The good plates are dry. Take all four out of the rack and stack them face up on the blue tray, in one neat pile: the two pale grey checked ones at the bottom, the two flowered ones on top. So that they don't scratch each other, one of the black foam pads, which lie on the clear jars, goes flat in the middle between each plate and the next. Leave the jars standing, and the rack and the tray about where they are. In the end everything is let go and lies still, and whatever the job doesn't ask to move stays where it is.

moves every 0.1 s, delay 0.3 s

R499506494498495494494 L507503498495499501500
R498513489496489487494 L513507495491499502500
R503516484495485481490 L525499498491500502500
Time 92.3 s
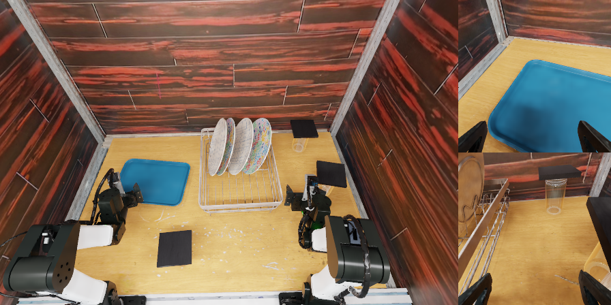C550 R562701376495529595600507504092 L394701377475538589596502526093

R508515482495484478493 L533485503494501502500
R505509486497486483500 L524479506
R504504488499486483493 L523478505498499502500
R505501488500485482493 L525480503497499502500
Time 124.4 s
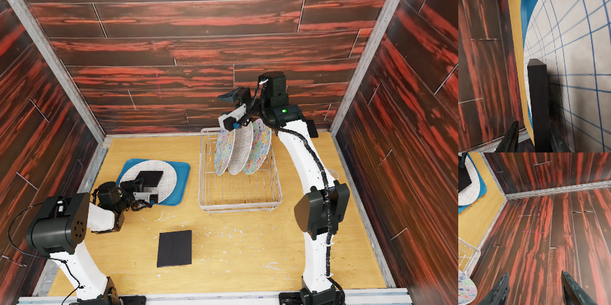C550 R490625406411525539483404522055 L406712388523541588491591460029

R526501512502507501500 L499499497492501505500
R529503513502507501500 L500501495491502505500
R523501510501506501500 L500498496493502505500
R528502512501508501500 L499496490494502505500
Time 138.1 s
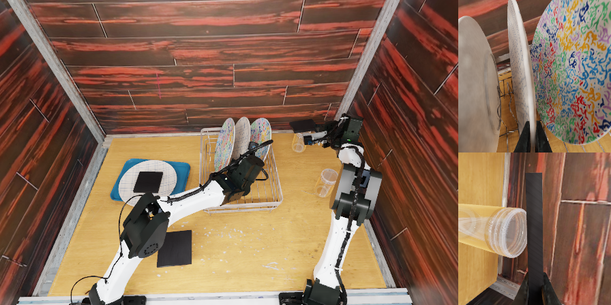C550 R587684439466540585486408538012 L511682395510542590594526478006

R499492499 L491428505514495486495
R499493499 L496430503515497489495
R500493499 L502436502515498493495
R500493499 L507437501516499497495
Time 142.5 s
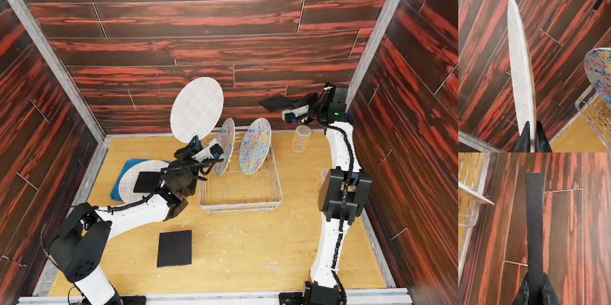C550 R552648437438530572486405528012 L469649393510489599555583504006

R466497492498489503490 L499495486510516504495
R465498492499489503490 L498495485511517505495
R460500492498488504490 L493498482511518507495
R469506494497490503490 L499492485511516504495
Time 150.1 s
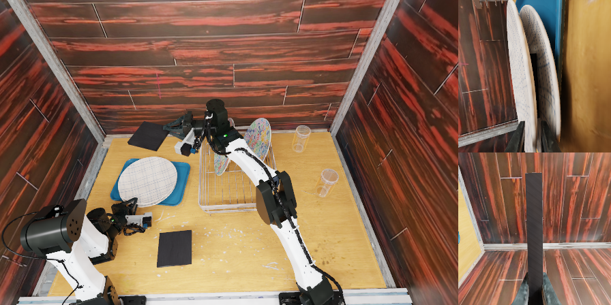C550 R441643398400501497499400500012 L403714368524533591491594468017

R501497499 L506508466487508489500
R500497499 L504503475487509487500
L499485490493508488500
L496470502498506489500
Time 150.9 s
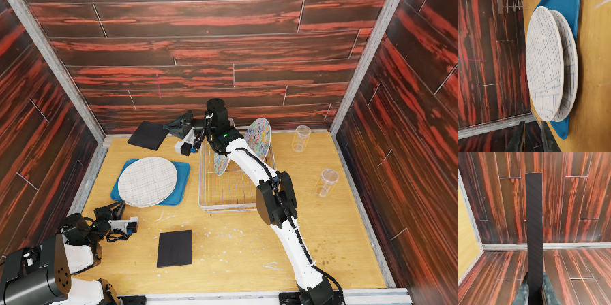C550 R441642398400500497500400500012 L397699360528527592493596474018

L527461507495506489513
L523457509496504491509
L523453508498503492505
L523451508499502493500
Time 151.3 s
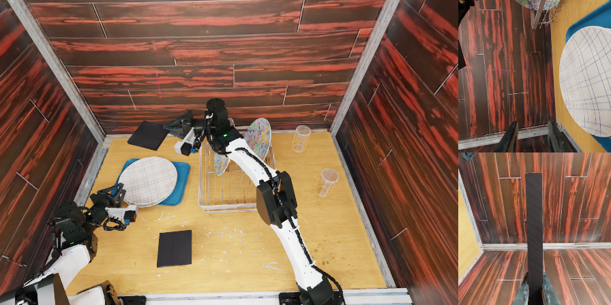C550 R441642398400500497500400500012 L405677363537515592493599486033

L522455509499502494500
L521458510499502494500
R500502501 L517470511498502495500
R500502501 L515480511496502495500
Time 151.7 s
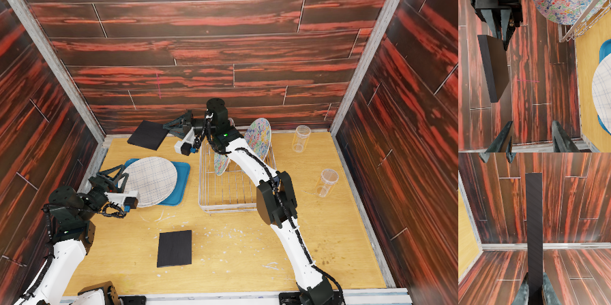C550 R441642397400500497500400499012 L414655366544505590494600497040

R500502500 L508498510493500496500
R499503500 L502510510491499496500
R499503500 L499517509491499496500
R500503501 L498517508491499496500
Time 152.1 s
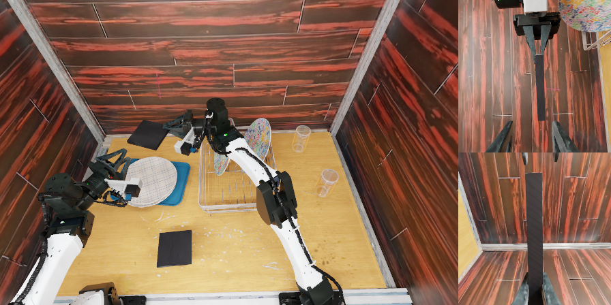C550 R441641397400500497500400499012 L420639367548497588495600506040

R500503501 L499515508491499497500
R500503501 L499515507492499497500
R499503500 L499512506493499497500
R500503500 L500507503496500498500
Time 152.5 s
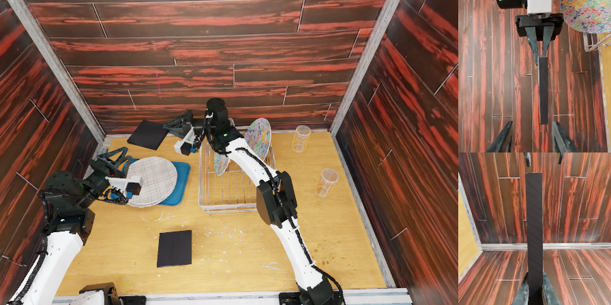C550 R441641397400500497500400499012 L421639368548498588496600505040

R500503500 L500502501
R500503501
R500503500
R500503500
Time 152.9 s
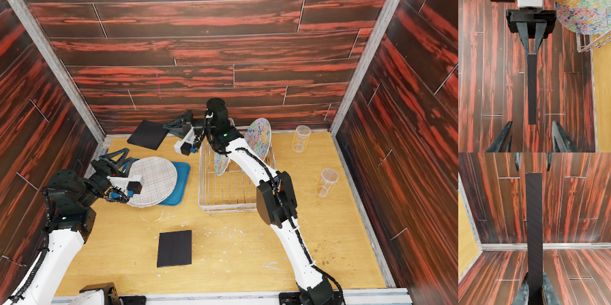C550 R441641397400500497500400499012 L420642369547502588499600498040

R500503500
R500503500
R500502500
hold
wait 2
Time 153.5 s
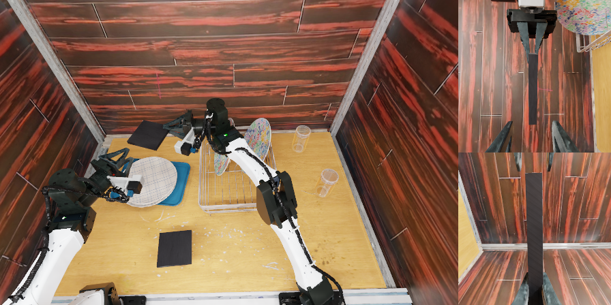C550 R441642398400500497500400500012 L420642370547502588499600498040

L504496510500498501500
L508493520499497502500
L514496528498498502500
L514502531498498502500
L513508528498498501500
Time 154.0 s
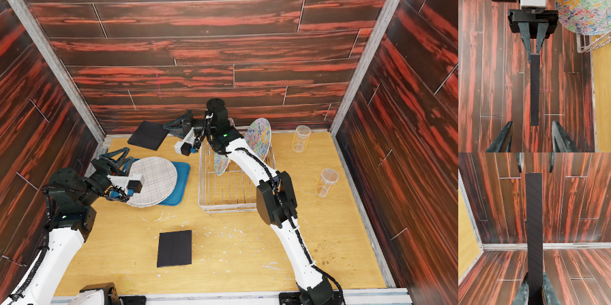C550 R441642398400500497500400500012 L421642371548502588499600498040

L512508524499499501500
L507501514
L503494507503498501500
L500492502504498501460
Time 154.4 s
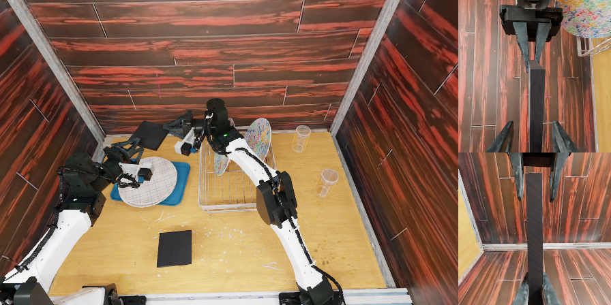C550 R441642398400500497500400500012 L427643380549507587498600493040

L500492501504498501460
L500494501503499501483
L500498500502499501489
L500498500502499501489
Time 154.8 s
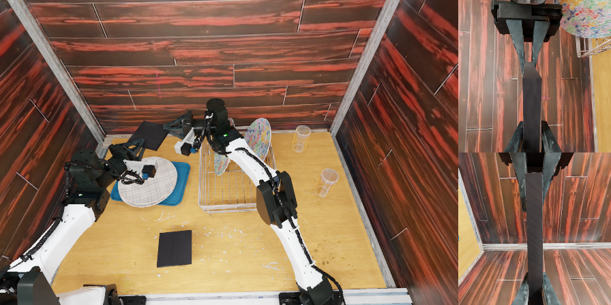C550 R441642398400501497499400501011 L428643383548507587498600493015

L499498500502499501489
R500499500503500500525 L499498500
R500499500502500500525 L499498500
R500499500501500500519
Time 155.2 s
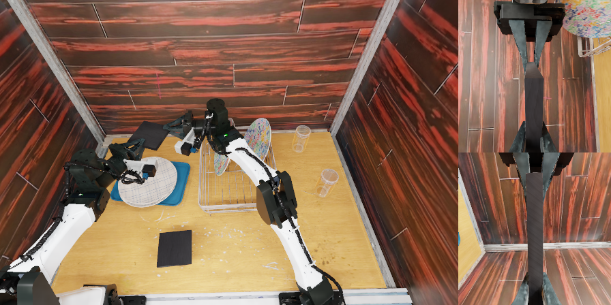C550 R441642398400501497499400502011 L428643383548506587498600494012

hold
hold
hold
R513498498501499500520 L493499498
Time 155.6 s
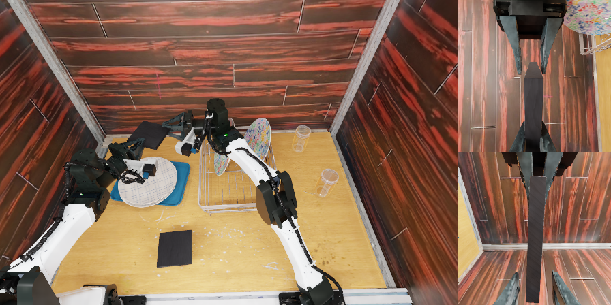C550 R441642398400500497500400499035 L428643383547506588497600495011

R526497496502497501520 L486497497501503501490
R536502501499500498511 L480504499501501501490
R544502508496504497500 L475511502500498502490
R544506512494507495500 L478518503499497502490
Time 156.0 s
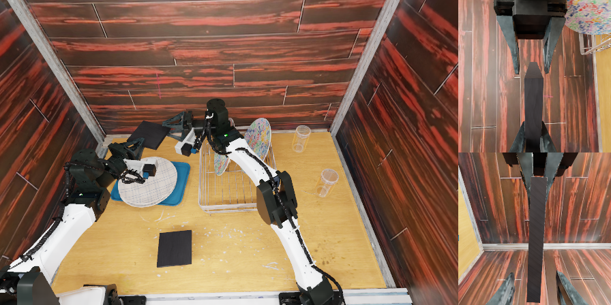C550 R442643397400501497499400500049 L427643383547506588497600495012

R531508507494505495500 L485520502497498502490
R513494506497504496500 L488531504495497502490
R502481507500505496500 L489541506493497502490
R496468509503506496500 L487551507491495502490
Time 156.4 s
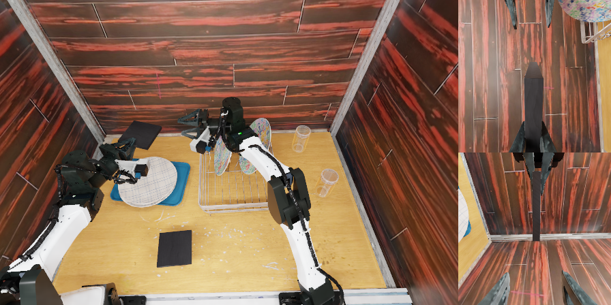C550 R455644401400504503496400503055 L420644384543505590495600496012

R501467505503505497500 L485553508491494502490
R506482502499504496500 L484548508492493502490
R510499503495504494500 L483544508493493503490
R510504504494503495500 L485534506495494502490
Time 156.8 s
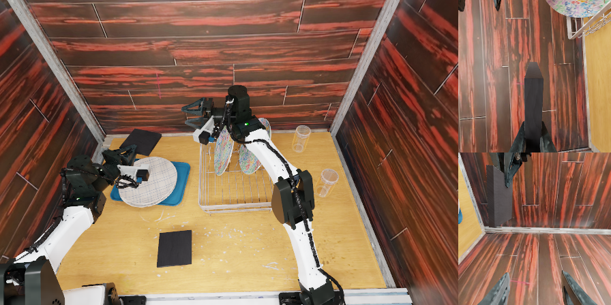C550 R459629402400503508496400495055 L418654385541512590494599490012

R517493498497502496500 L485536505495493503490
R525489495497502497500 L485538505494493503490
R531482490498501498500 L484544505493493503490
R528477487 L486539504493494502490
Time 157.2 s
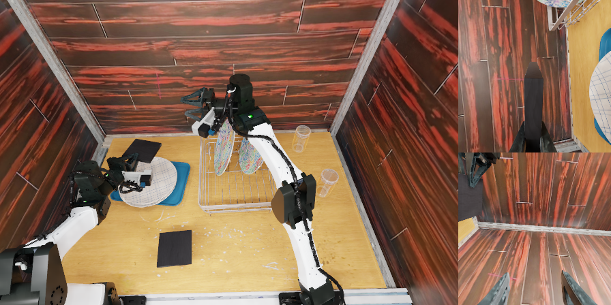C550 R461622401401505511494400493055 L414667387536519592492598483012

R528475480 L486537503494494502490
R527481477498497499500 L487535504495494502490
R530486477496497498500 L486539505495494502490
R526491482496497499500 L488535503495495501490
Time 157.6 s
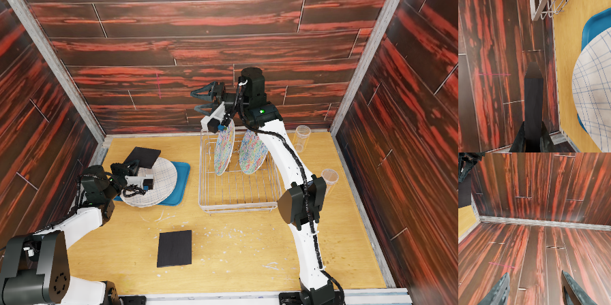C550 R470615400401506515493401493055 L412678388530526592490597476012

R525493481496497499500 L489535501496496501490
R523496480496497499500 L491533500497497501490
R521497480496497499500 L492533500497497501490
R520496482497497499500 L492532499496498500490
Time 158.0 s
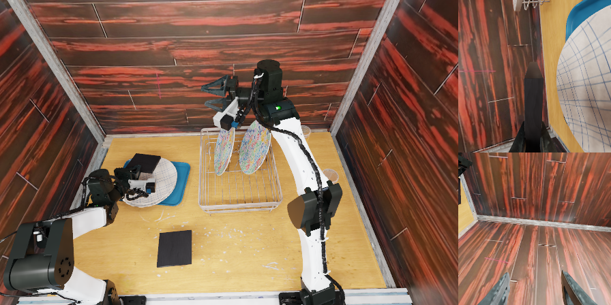C550 R479607394401506515493401492055 L409688389526531592490595471012

R512499487497497500500 L493520499498498500490
R508503491496497500500 L494516498498499500490
R505507494496498499500 L495516496497499500490
R506506495496498499500 L496520495496499499490
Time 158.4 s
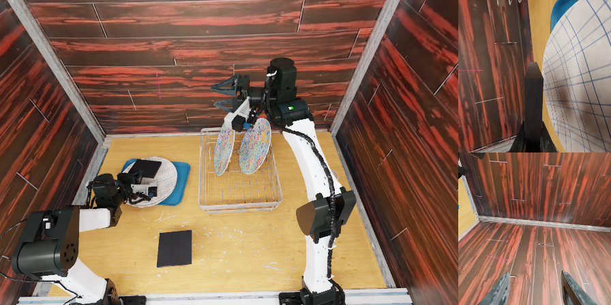C550 R486603389401506515493401492055 L408697390524534591490594467012

R507504495497499500500 L496523494495499499490
R507503493497498500500 L496522495495499499490
R506502493497498500500 L496520495496499499490
R506500494 L496519495496499499490
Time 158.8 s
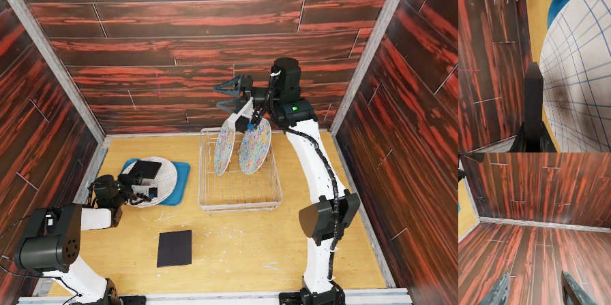C550 R488603388401507515492401493055 L408699390524534591489594467012

R505502495497499500500 L496519495496499499490
R504503496497499500500 L496516495496499499490
R502504496497498500500 L496513496497499499490
R502505498497498500500 L496511496497499499490
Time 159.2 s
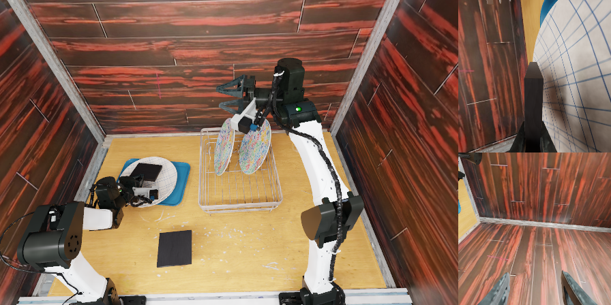C550 R489602386401506515492401493055 L408702389524536590490593466012

R501506499497498500500 L496511496497499499490
R501506500497498500500 L496512495496499499490
R501505500497499500500 L496512495496499499490
R501503499 L497511496497499499490
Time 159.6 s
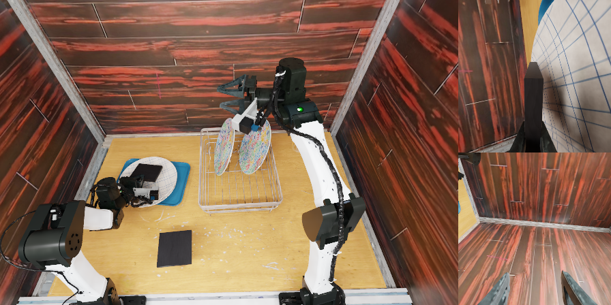C550 R490602385401506515492401493055 L408703389524536590490593466012

R500502500 L498508497
L499504498
R500498499 L500499500
R500498499 L500498501
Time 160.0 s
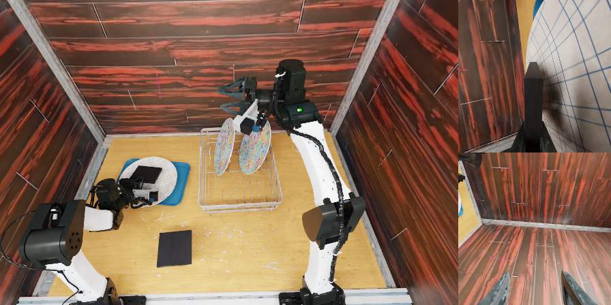C550 R490603386401507513492400495055 L407705388523538590490592463012

L501498501
L501498501
L501498501
hold
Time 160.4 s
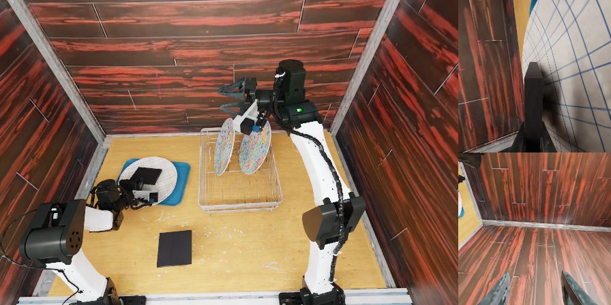C550 R490603386401507513492400496055 L407706388523539589490592462012

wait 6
R502498490501497500500 L500499504
R505495480501494501500 L500499507
R509494469501491501500 L500498507
R512496463500489502500 L501498506
R514498460500489502500 L501500503500500500519
R515500459499489502500 L501501502499500500519
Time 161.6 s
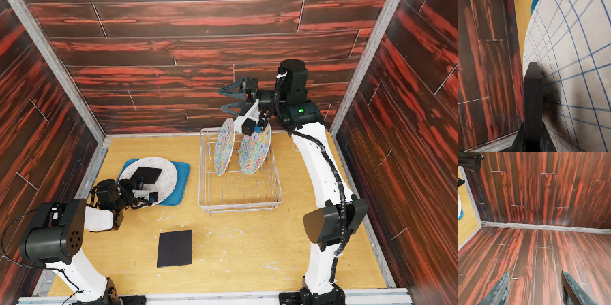C550 R491602382401506511493400495055 L407706388523538589491592463012

R510501472499491501500 L501501502499500500516
R510501471499492501500 L500509499492500502500
R510504469498492501500 L499518496485500503500
R508508477497494501500 L499518494486500503500
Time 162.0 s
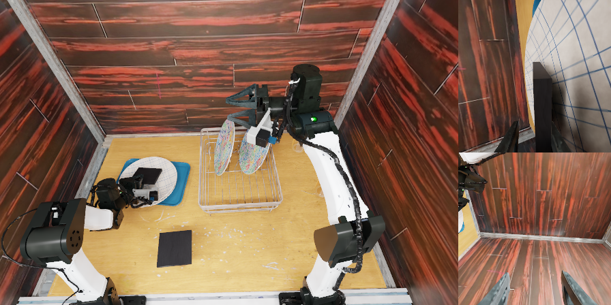C550 R496599369400504502496400494055 L407705389523538590491593463029

R507504472498495501500 L498515493486500504500
R507503468499495501500 L499511492487500505500
R505505477498496500500 L499505495491500505500
R505505473498496500500 L500500494492501505500
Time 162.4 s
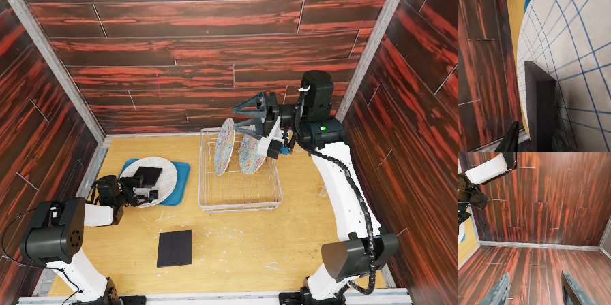C550 R499598359400503496497400494055 L407708389523546586491589455029

R504508471498497500500 L500499492492502505500
R503512479496498500500 L501498493494502505500
R503513475497498500500 L499498485494502504500
R502515472498498500500 L498500477493502504500
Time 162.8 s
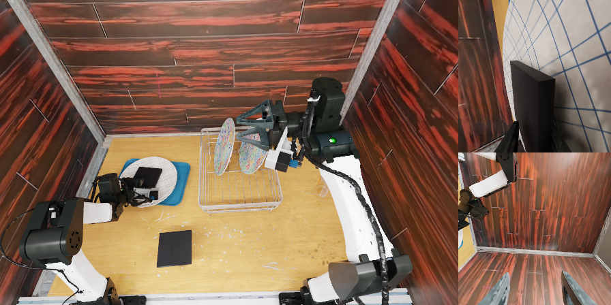C550 R501596348400502493499400492055 L406711388521554581490584446029

R501516481497498500500 L498499478494501503500
R500520479 L493499469492497501500
R500526479499498500500 L487500462490492498500
R499526487497499499500 L486502466491492498500
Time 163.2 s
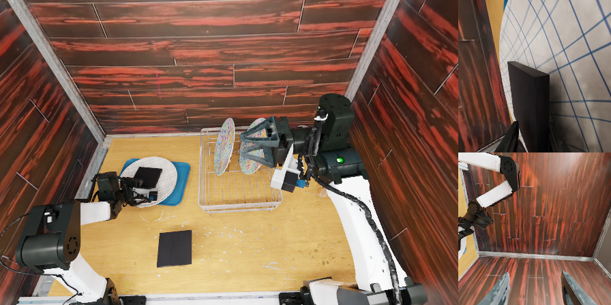C550 R503598337400502492499400492055 L406709386521558579487581443029

R497527488 L497491473492488495500
R496532490 L510485477493485491500
R496535494497500499500 L512487478493486492500
R494534497499502498500 L522488483493487490496
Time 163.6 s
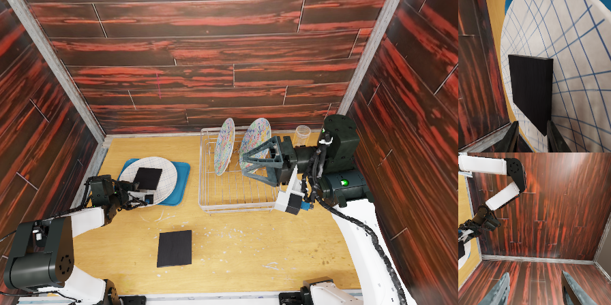C550 R504603329400502491499400491055 L404706379518560578491580440029

R493532500501503498500 L525495488491485489500
R492536501499504498500 L530496492490485488500
R491540502498505497500 L531487496493484488500
R489540503499506496500 L530480499496482487500
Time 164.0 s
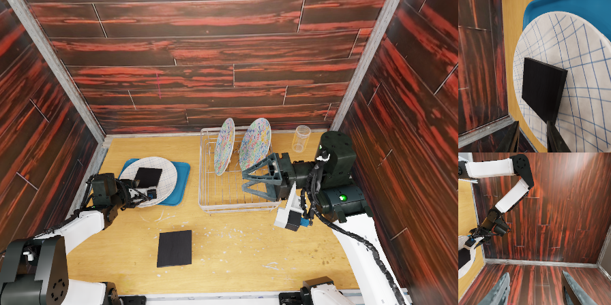C550 R503611323401502489499400492055 L410699377515560579505579439027

R489537504500506496500 L527480498496482488500
R488538505500507495500 L528480497496482488500
R487540506500508495500 L527480498496481488500
R486538506500508495500 L526482497496482489500
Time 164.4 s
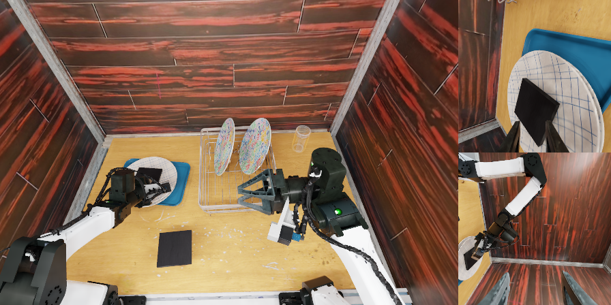C550 R501621320400504492496400494055 L423695377515563577521574436026

R486538506501509495500 L526485497496482489500
R485537507502509494500 L526490496495481489500
R486535507502509494500 L525493496494482490500
R486536508502509494500 L526492496495482490500
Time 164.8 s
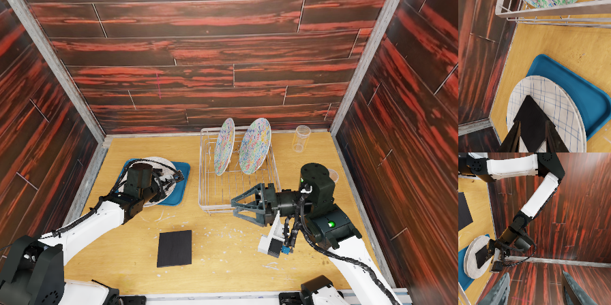C550 R498631318400509496492400495055 L436687378514561578539570439026

R486537508502510494500 L526489496496482489500
R486535507502510495500 L524490495496483490500
R486534506502510495500 L525490495497482490500
R486533506501511496500 L526490495497482490500
